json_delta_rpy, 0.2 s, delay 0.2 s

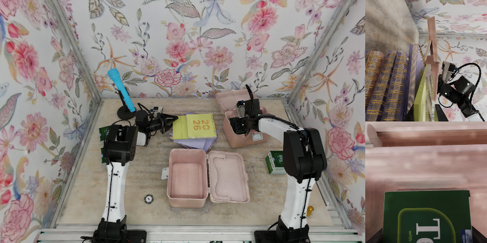R 514 -217 67, 56 12 -82, 21 -98 0, 72. L 534 104 90, 39 -92 -4, 4 -3 100, 17. Camera -128 67 886, 63 0 -78, 0 -100 0

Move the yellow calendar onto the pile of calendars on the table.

{"right": {"position": {"x": -1.7, "y": -0.2, "z": 23.1}, "rotation": {"roll": -0.1, "pitch": 0.5, "yaw": 0.0}, "grip": 0.88}, "left": {"position": {"x": 1.0, "y": 1.4, "z": 1.2}, "rotation": {"roll": -0.4, "pitch": -0.5, "yaw": 0.7}, "grip": 0.48}}
